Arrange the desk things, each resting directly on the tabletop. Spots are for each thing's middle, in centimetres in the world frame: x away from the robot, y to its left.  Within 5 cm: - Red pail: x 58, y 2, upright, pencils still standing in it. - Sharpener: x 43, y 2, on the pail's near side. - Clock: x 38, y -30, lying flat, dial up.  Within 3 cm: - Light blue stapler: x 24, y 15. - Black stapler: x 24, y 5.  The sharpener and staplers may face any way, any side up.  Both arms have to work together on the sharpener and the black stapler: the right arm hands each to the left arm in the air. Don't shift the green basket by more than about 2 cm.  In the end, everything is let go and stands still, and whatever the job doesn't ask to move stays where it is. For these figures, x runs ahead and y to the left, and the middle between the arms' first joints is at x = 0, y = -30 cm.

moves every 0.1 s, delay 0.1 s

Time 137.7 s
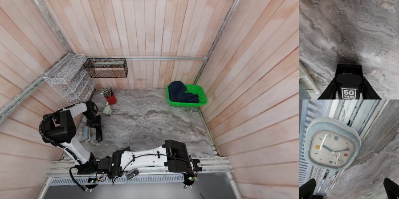C552 R470680265505599513457491590106 L391696331506599485593500537036

R492501476489524515500 L499510493497500498490
R491499478490520514500 L500510493497500498490
R490499479490518513500 L500510493497500498490
R491500479490518513500 L499510493497500498490
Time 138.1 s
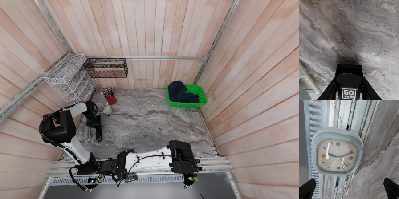C552 R470681262498600509479491597106 L391696331506599485593500537036

R492499480490516512500 L499510493497500498490
R492498481491513511500 L499510493497500498490
R491497482491511511500 L500510493497500498490
R491497484492507509500 L499510493497500498490
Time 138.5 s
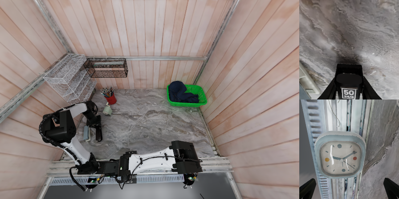C552 R471682260494600507493493600106 L391696331506599485593500537036

R492496486493504508500 L500510493497500498490
R491496487494501507500 L500509494
R493496487494500506500 L500508494
R494496488494499506500 L500508494
